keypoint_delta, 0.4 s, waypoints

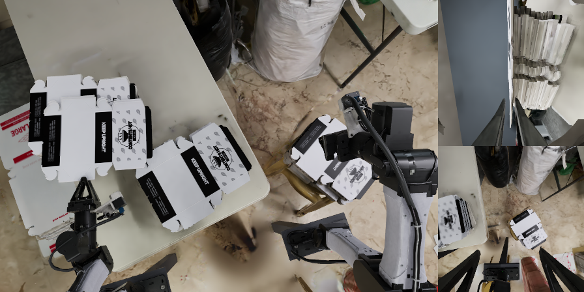R 296 721 191, -12 88 46, 96 -1 27, 92. L -401 875 92, -12 6 99, -3 100 -7, 14. Camera 1028, -1 97 22, 100 1 0

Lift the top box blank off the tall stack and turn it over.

R500500500500499500500500500 L501503499500508500500494501
